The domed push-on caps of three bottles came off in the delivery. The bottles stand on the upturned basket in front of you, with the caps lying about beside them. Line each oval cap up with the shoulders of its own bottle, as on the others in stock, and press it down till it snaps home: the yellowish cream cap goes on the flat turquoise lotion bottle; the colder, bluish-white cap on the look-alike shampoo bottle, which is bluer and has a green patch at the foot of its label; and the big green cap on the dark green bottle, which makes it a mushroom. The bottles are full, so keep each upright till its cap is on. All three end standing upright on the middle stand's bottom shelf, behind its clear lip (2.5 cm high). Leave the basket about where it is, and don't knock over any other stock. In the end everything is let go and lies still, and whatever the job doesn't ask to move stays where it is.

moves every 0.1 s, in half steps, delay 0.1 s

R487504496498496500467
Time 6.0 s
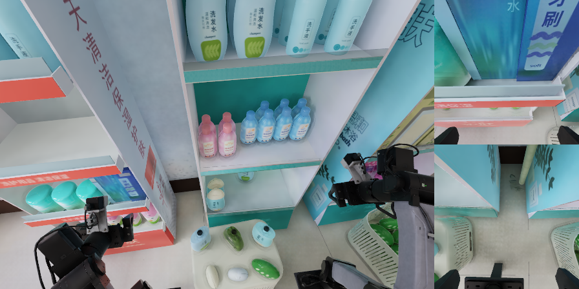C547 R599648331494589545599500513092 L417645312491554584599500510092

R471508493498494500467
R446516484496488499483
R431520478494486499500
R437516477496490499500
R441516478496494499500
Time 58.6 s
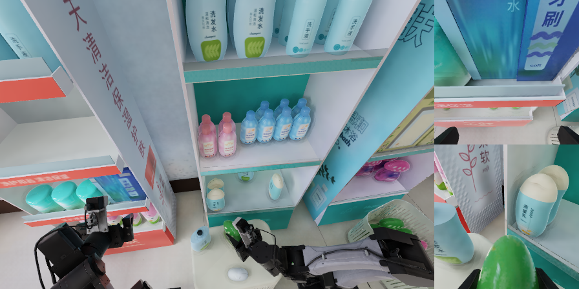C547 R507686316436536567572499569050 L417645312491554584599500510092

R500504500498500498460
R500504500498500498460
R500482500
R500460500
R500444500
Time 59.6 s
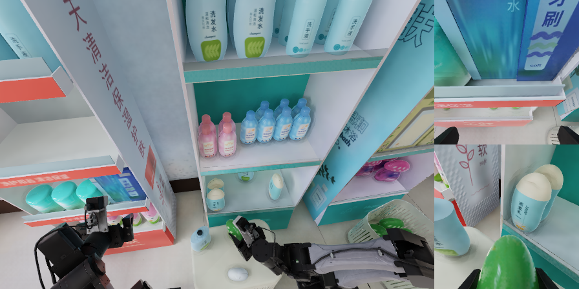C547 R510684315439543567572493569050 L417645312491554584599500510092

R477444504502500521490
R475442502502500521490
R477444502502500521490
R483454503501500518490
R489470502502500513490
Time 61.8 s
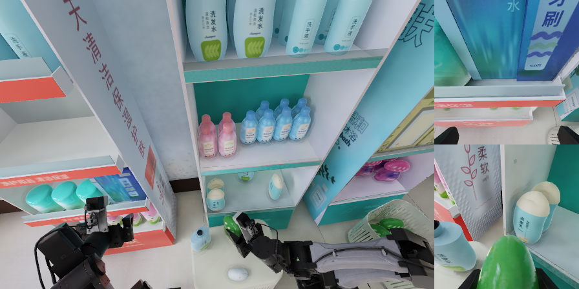C547 R508676319439537570575500566050 L417645312491554584599500510092

R549516592501554496490
R541514568503542494490
R543512568503544494490
R548512573501546494490
R544512564501540494490
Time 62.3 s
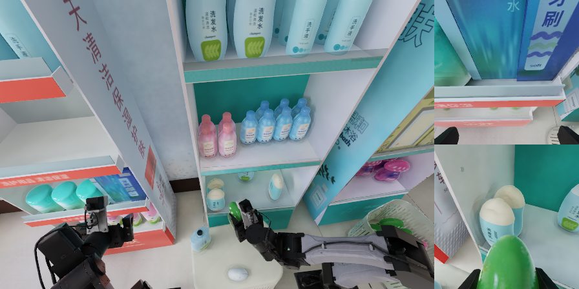C547 R512677331455536582588501548050 L417645312491554584599500510092

R553514568501540492490
R561520570500540490490
R562520574500540488490
R568518577500540488490
R568518575500536488490
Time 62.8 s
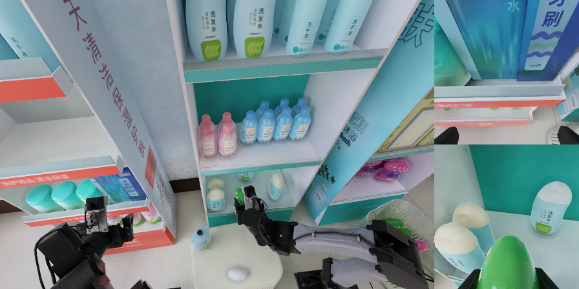C547 R520678347475536590597503525050 L417645312491554584599500510092

R569516579498536487490
R553516556498526487490
R552512554500524490490
R553514556498524489490
R563514572498528489490
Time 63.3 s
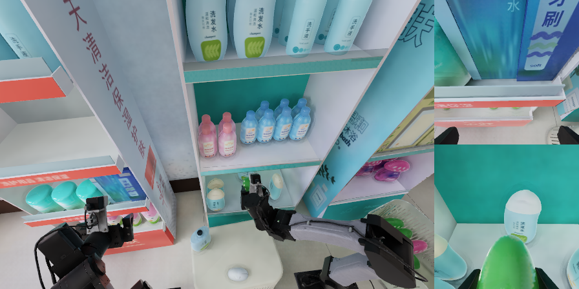C547 R528678359490536593600503510050 L417645312491554584599500510092

R549512555500522490490
R544514550499518492490
R540518550497516491490
R540518552497518491490
R534530536497514491490
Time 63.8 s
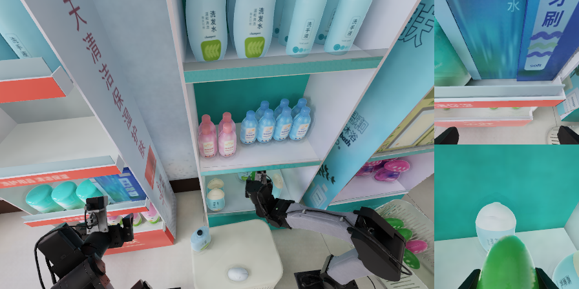C547 R537680371504537593600502495050 L417645312491554584599500510092

R520538514497506491490
R512544500497502491490
R515550495497502491490
R520554491496502489490
R522558488494500487490
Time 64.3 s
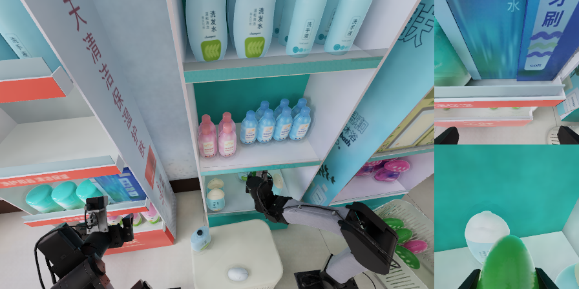C547 R538681374505535594600505493050 L417645312491554584599500510092

R520556487492500486490
R520554487492500486490
R519554487492500486490
R519554485492500486490
R519550485492500486490
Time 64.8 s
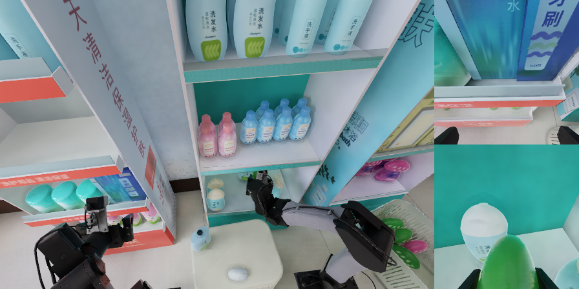C547 R538685373505534594600505493050 L417645312491554584599500510092

R517544487492500486490
R516540489492500486490
R516540489492500486490
R517540487492500486490
R517540487492500486490
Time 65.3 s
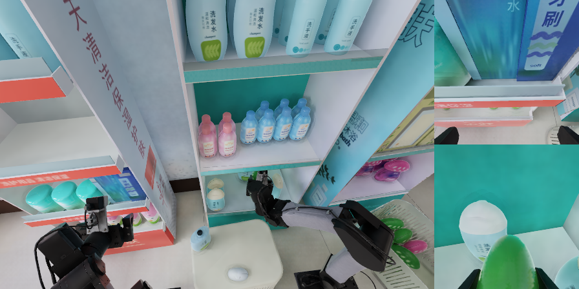C547 R538686373505534594600505493050 L417645312491554584599500510092

R516536489492500486490
R511524494493500491490
R507508497
R504502499
R504502499
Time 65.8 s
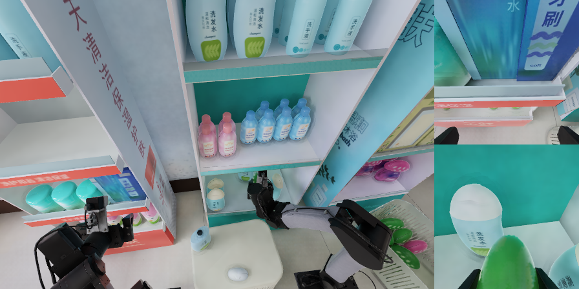C547 R540690372506537593600500494050 L417645312491554584599500510092

R504502499
R504502499
R504502499
R504502499
hold
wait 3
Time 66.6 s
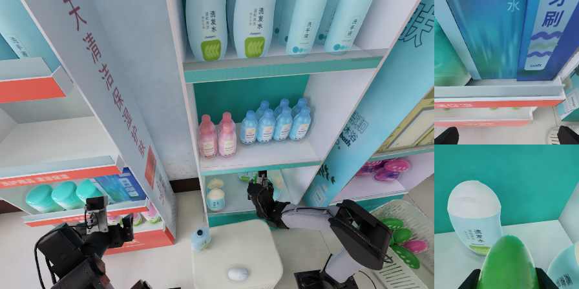C547 R540691371507538592600498494050 L417645312491554584599500510092

hold
hold
R500504500 L511502498498506500474
R500512500 L519504495496510499474
R500520500 L543508489490524500487
R500524500 L566512485484536499500
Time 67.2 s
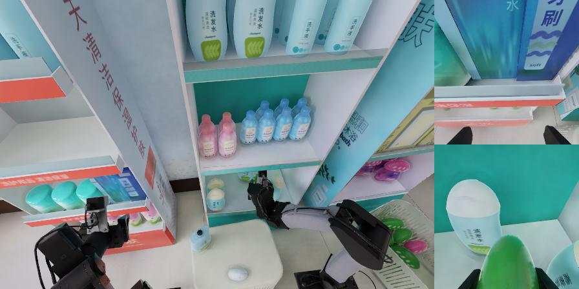C547 R541692371507538592600498493050 L418646311493555583600501508067

R497520504504502503524 L583512480480546499500
R495512505504502503524 L590514475478548498500
R496502489504502503522 L590520473474548499500
R497504471 L587524468473548501500
R496494444 L573524468473540505500
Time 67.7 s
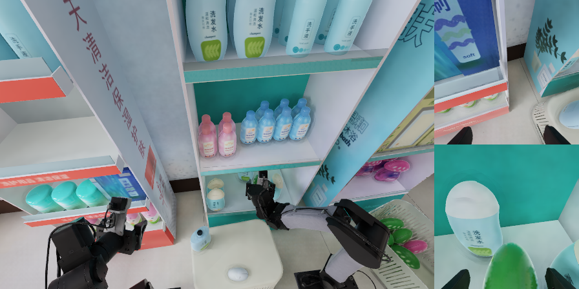C547 R541691372507536593600500492073 L434647309518562576597501476067

R496482420 L560522470472532507500
R501490423493500495500 L541518477477520506500
R512498421492502490500 L532516481478514508500
R517508416488504486500 L529516483480512509500
R515508413486502485500 L535514484482516509500
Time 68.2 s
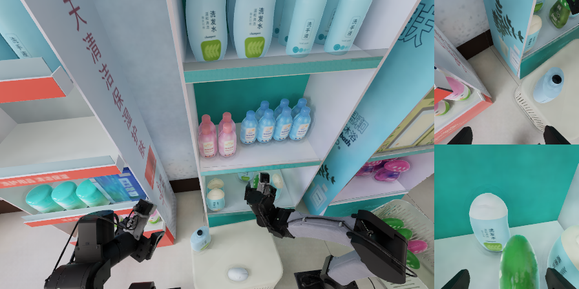C547 R537682360504532594600505494073 L449650304536572559585501447067

R537502415484502485500 L535512486482516511500
R560498425482502485500 L533512485484516511500
R567496430482500487500 L533510487484516511500
R581506443478496484500 L531512487485514514500
R591524455473494481500 L533512487487516514500
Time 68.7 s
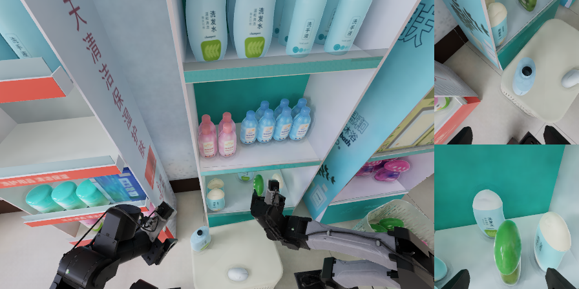C547 R542674348502535594600508495073 L459653301543578545574499432067

R600536463467490478500 L537512486487518514500
R570546472469488478500 L520508491492508511500
R564550469466482476500 L522512492492510511500
R563554466462478475500 L528518489494514513500
R581548465461478477500 L541524485491522515500
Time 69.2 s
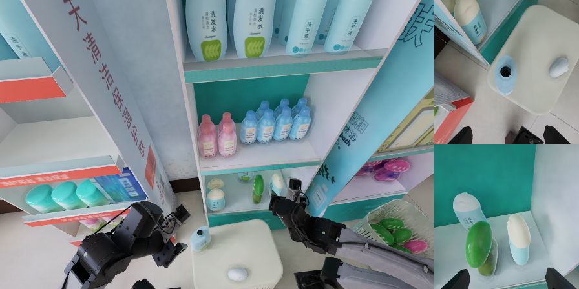C547 R560670345502542591600508494073 L468656298545583533561498421067

R553546467467478480500 L530520493494512513500
R547550464463474481500 L533528496496512511500
R549554464459472481500 L542536493498514512500
R569548463458474483500 L557548490498522512500
R539536464466474488500 L541542499498514510500
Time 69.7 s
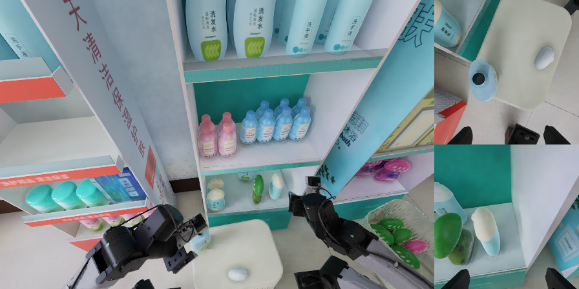C547 R576670343503551586600504494073 L476660294544587522549497413067

R518528465469468493500 L544546504498512510500
R510522467468466494500 L551550499500516510500
R528516470470470497500 L563558489500522510500
R509512471476470500500 L547548496500516510500
R488510474479468502500 L549548498503514509500
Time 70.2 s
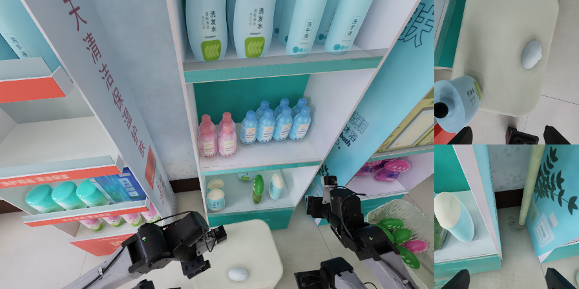C547 R590671340505561579600498495073 L486670291539591511535496406067

R476512477481468503500 L553550497503518509500
R481510478483472505500 L565562489502524513500
R485510483485478505500 L547552496502518511500
R478512486487480506500 L550550494505520509500
R472512487489480506500 L552552493505524509500
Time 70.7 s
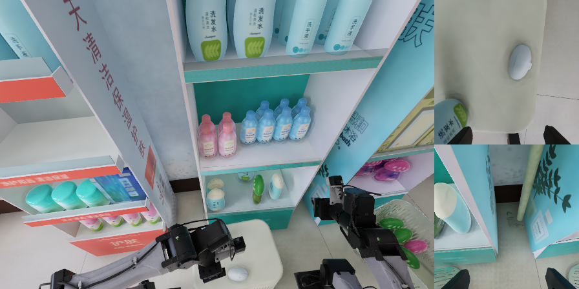C547 R592671338500564577600496503073 L497679288535594504523496403067

R473510489489484506500 L557560488504528511500
R475510490489486506500 L546554492504524511500
R477510490491488507500 L540542493505520509500
R481508493491490507500 L534534494505518507500
R485508493493494505500 L531532495503516507500
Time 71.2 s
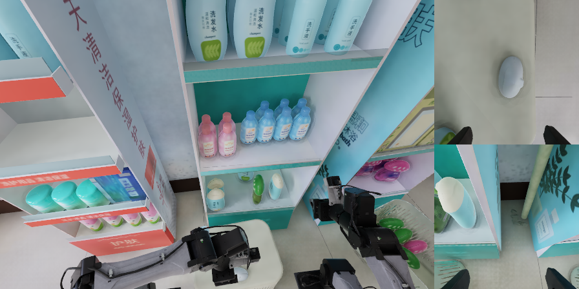C547 R590671337495566575600498508073 L506688285529596499509496400067

R490504496495496503500 L529526497503514505500
R496502499 L527518499504512503500
L525512498504512503500
L523510498504512503500
L523508498504510503500
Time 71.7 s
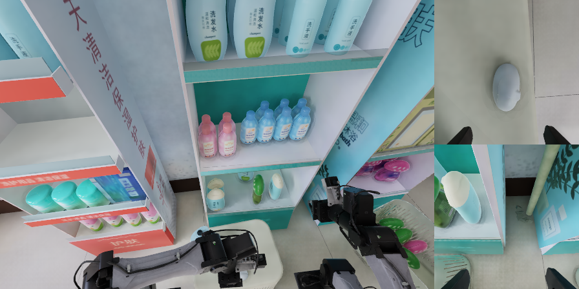C547 R589672336493568573600500510073 L509693284527596498504497400067

L525508498504510501500
L523506498504510501500
L518502499504508501500
L514500500504506501500
L512498502
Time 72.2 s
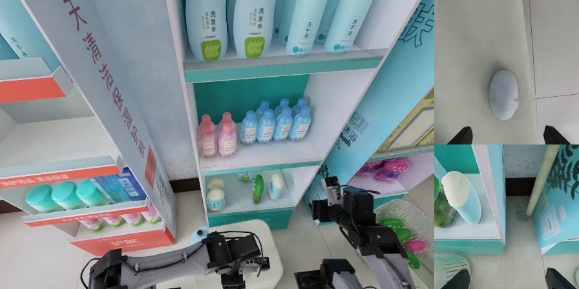C547 R589672336493568573600500510073 L511695284526597497500497400067

L510498504
L510498504
L510498502
L508500501
hold
hold
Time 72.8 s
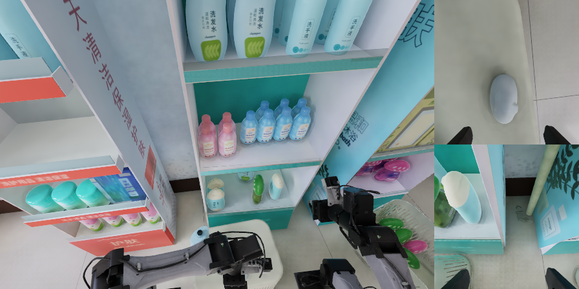C547 R589672336493568573600500510073 L513694284526597497498498400067

L497500504
hold
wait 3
L498512500
L500526500500496500500
L500546500
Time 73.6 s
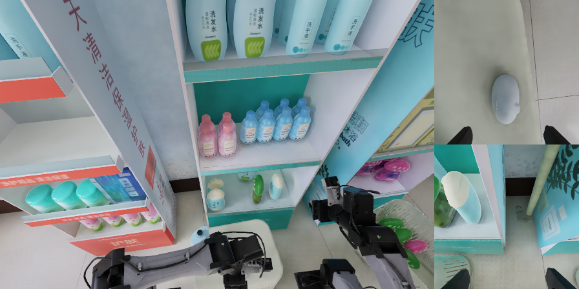C547 R589672336493568573600500510073 L513694284526597498498499400067

L498562500500494502500
L492562497497492504500
L494556497498492502500
L496546497498494500500
L496544497
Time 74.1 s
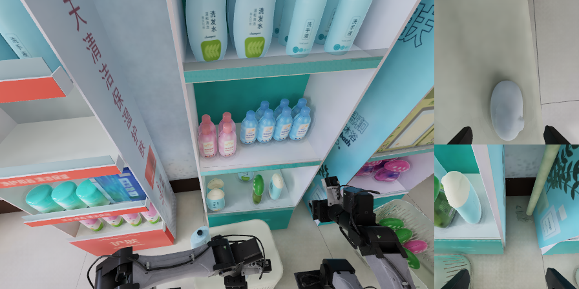C547 R589672336493568573600500510073 L514701284526597499499499400067

L494542497
L492536497
L490534496
L489534494498494502500
L487538494497494504500
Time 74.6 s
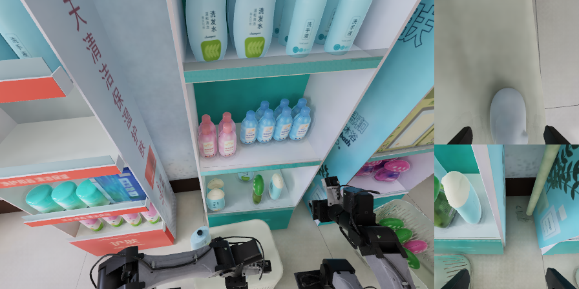C547 R589672336493568573600500510073 L515705285527596499499499400067

L487538494497496504500
L489530496497496504500
L489524496
L487522496497496504500
L487522496497496504500
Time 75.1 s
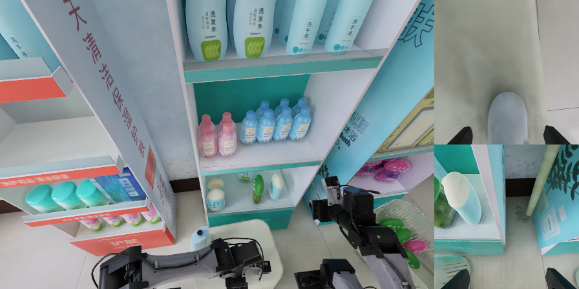C547 R589672336493568573600500510073 L515707285527596499499499400067

L485522495497496504500
L487518496497496504500
L492510497498496502460
L498502498500498500460
L500500498500498500460
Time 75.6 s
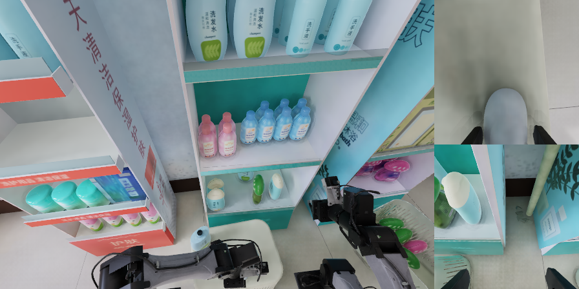C547 R589672336493567573600500510073 L513710284526597499501499400039

L500500498500500500462
L498500500500500500462
L498500500500500502462
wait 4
L491480503
L484460507500496500490
L469422515500490500490
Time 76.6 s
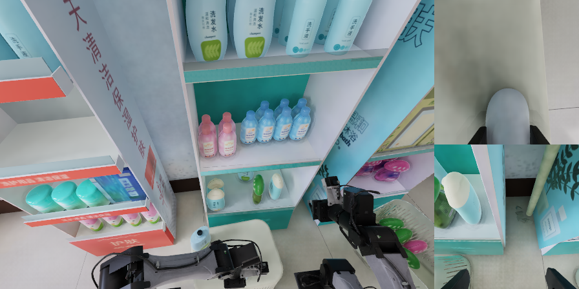C547 R589672336493567573600500510073 L513710284526597499502498400039

L457386523500484498490
L445356535503472496490
L434350541503464496490
L418362540500458502490
L406372536497456506490
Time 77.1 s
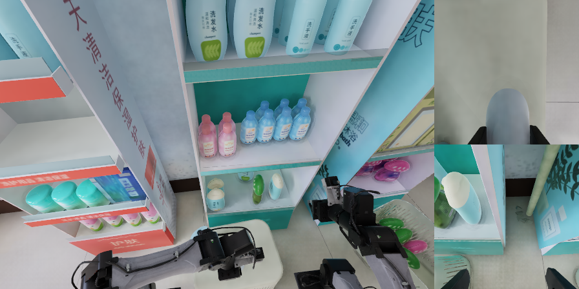C547 R589672336493567573600500510073 L506689290528596504517499401039

L402374536497454506490
L403372534497454506490
L414410526497462506490
L426450518497470506490
L437482509497478506490
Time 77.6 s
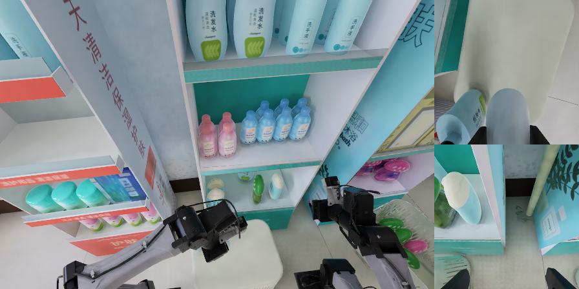C547 R589672336493567573600500510073 L494670299525596510542498409039

L450488507499482504490
L460486507502486500490
L467492504502490498490
L469500503500490500490
L471506503500492500490
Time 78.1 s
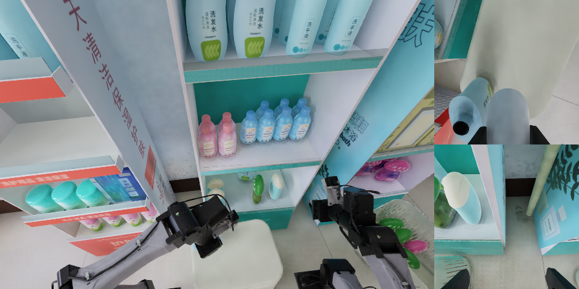C547 R589672336493567573600500510073 L490671301523597511548498412039

L475506504500492500490
L479500502503494496490
L485492504505496495490
L489486504505496493490
L491484505505496493490
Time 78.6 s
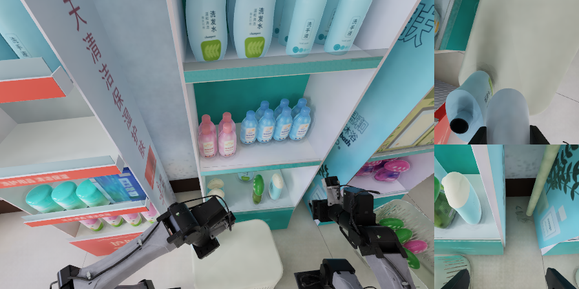C547 R589672336493567573600500510073 L487674301520598509550498413039

L493484505505496493490
L493484505505496493490
L493486505505496495490
L497494504
hold
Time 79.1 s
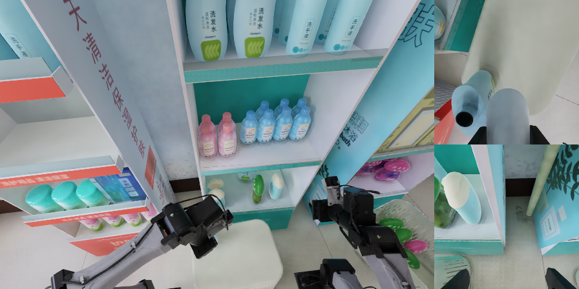C547 R589672336493567573600500510073 L486671301522597512551498414039

hold
hold
L489502516500492500490
L478504531500484500490
L468504543500476500490
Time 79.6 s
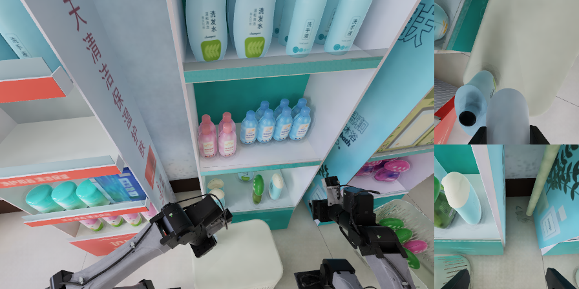C547 R589672336493567573600500510073 L485672303522597513555499417039

L465504547500474500490
L473506538500478500490
L481510529500484500490
L491516515500492500490
L499520508
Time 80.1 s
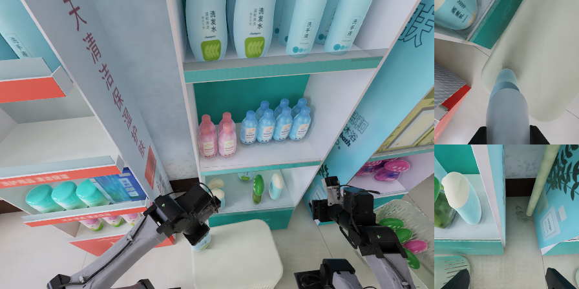C547 R589672336493567573600500510073 L479672310520597516567499425039

L502522502
L504520503
L504520503
L504518503
L504518503
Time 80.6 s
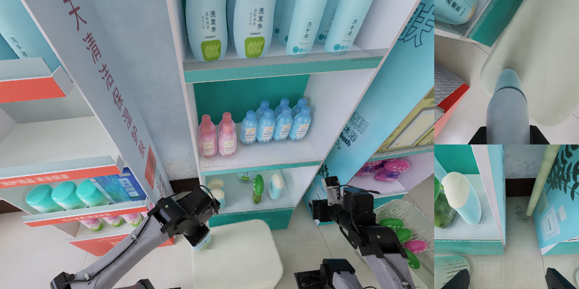C547 R589672336493567573600500510073 L479678311519597516567499426039

L504520503
L504530503498500502490
L502538500495500505490
L495552493488500512490
L488564488480500519490
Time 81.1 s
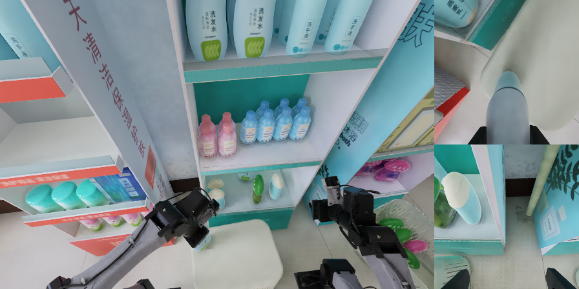C547 R589672336493567573600500510073 L479679311522596519567499426039

L477574478475500524490
L471586471473500528490
L467592468472500530490
L465596468470500531490
L465594468470502531490
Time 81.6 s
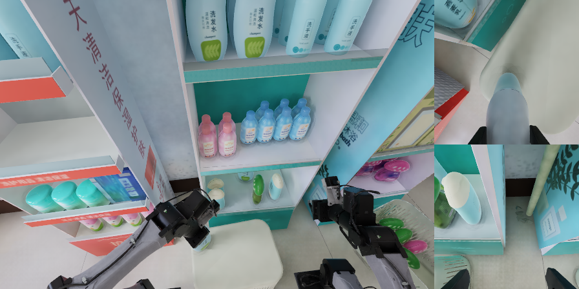C547 R589672336493567573600500510073 L479680311522596518567499426039

L465594466470502531490
L477560478480500523490
L488524488488500512490
L495506495492500509490
L500496498495502505490
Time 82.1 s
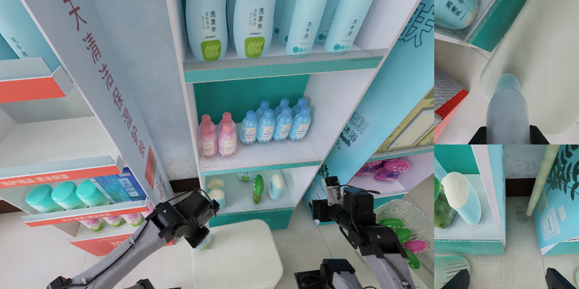C547 R589672336493567573600500510073 L479680311522596519567499426039

L500500500495502505490
L500502498495500505490
L500502498495502505490
L500502498495500505490
L500496498495502505490
L500488498495502505490
L498482498495502505490
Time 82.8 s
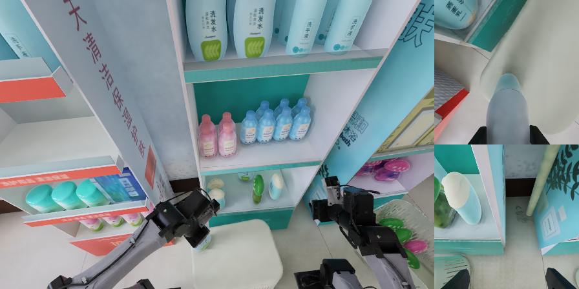C547 R589672336493567573600500510073 L479679311522596518568499426039

L498476498495502505490
L498476498
L500478498
L500482500
L502482500
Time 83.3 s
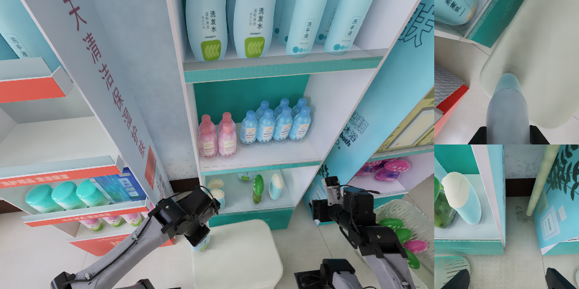C547 R589672336493567573600500510073 L479678311519597515568498426039

L504482503
L504482503
L504486503
L502492500
hold
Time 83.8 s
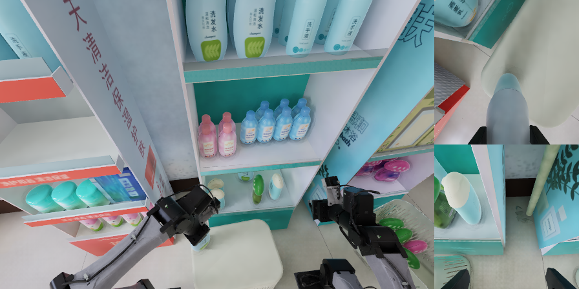C547 R589672336493567573600500510073 L479676311520597516568499426039

hold
hold
hold
hold
L502508500
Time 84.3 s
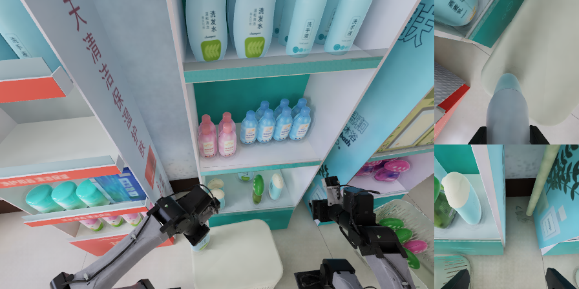C547 R589672336493567573600500510073 L479676311519597516567499426039

L502516500
L502524500
L502530500
L502532500
L504526503
L505518505505500495530
L505516505505500493530
L503516505508500491526
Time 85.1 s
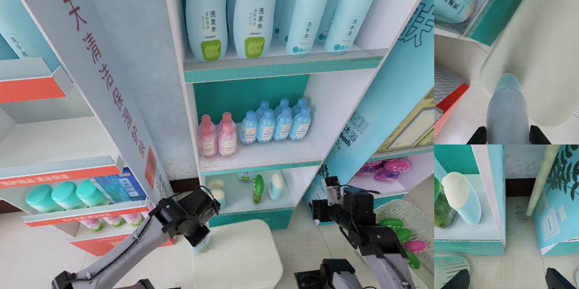C547 R589672336493567573600500510073 L479679311519597516567499426066

L500518500510500490500
L498520498518500481500
L500522498525498472500
L504522501531498465500
L511518508535500460500
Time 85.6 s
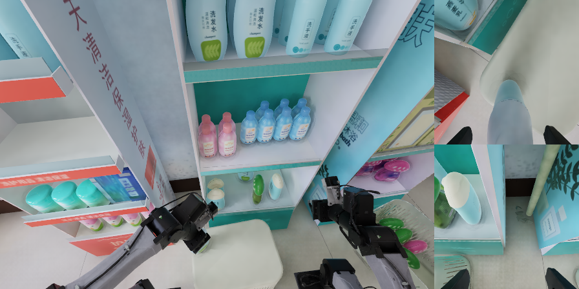C547 R589672336493567573600500510073 L478681310527593524567500426067

L516516513536500458500
L520514516536500456500
L524510516539502454500
L526508515539502452500
L526504515539504452500
